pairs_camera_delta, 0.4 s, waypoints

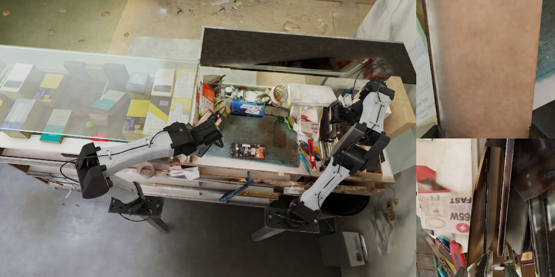R 541 -67 1012, -13 30 94, 98 19 8, 31. L -44 -3 895, 5 -14 99, 77 64 6, 67. Camera 982, 2 -46 -89

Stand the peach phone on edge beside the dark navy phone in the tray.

R: position x=-92 y=-19 z=-64 rotation rx=+6.8 ry=-9.2 rz=-26.3 grip=+1 | L: position x=+77 y=-34 z=+28 rotation rx=+26.9 ry=-2.8 rz=+23.6 grip=-40
